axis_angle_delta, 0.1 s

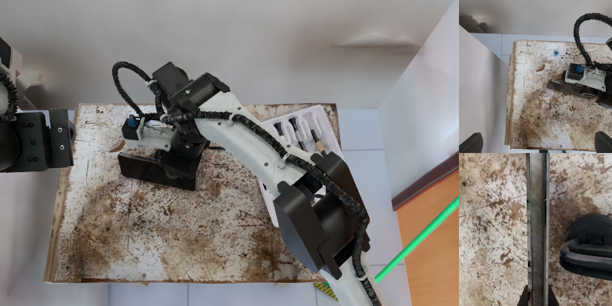R 324 135 65, -20 37 -91, 93 -21 -29, 10. L 282 281 331, 54 1 -84, 4 -100 1, 93. Camera 57 24 814, 38 0 -93, 0 -100 0

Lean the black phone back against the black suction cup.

right position: 0.0 0.0 0.3; rotation: 0.66 -0.19 -0.72 0.3; gripper: 0.0
left position: -0.2 0.1 -1.1; rotation: 0.13 0.95 -0.28 3.7; gripper: 9.4
